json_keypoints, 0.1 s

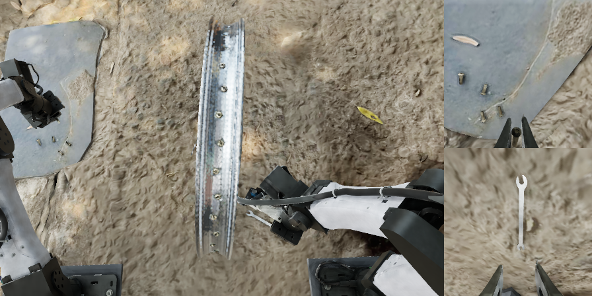R 133 -162 81, -6 7 -100, 85 -53 -9, 33. L 488 496 -14, 21 9 -97, 64 -76 7, 9. Camera 60 -1 870, 33 -2 -94, -3 -100 1
{"right": {"points": [140.3, -170.7, 200.2, 110.9, -148.3, 83.0, 155.8, -176.1, 78.4]}, "left": {"points": [463.2, 485.1, 102.6, 497.5, 484.8, -13.3, 478.6, 507.1, -15.2]}}

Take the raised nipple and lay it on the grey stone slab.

{"right": {"points": [138.1, -165.0, 172.6, 113.0, -151.0, 53.0, 159.1, -179.2, 52.2]}, "left": {"points": [475.1, 501.7, 66.3, 509.1, 518.9, -48.0, 495.2, 533.3, -48.2]}}
